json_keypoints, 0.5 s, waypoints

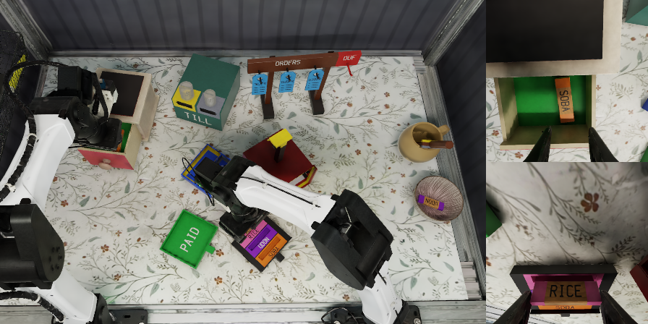R 217 -27 42, -13 -15 -98, 72 -69 1, 63. L 412 304 129, 29 -5 -96, -17 -99 0, 34. Camera 1 2 928, 40 -1 -92, -1 -100 1
{"right": {"points": [232.9, -9.2, 159.4, 187.2, 1.9, 41.5, 247.0, -55.3, 42.0]}, "left": {"points": [376.9, 310.0, 243.9, 407.0, 277.2, 129.3, 416.1, 330.1, 129.1]}}

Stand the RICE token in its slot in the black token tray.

{"right": {"points": [232.2, -9.2, 156.4, 191.2, -0.4, 38.4, 242.5, -50.7, 38.7]}, "left": {"points": [377.9, 310.1, 243.7, 407.5, 277.7, 128.8, 416.7, 331.3, 128.9]}}
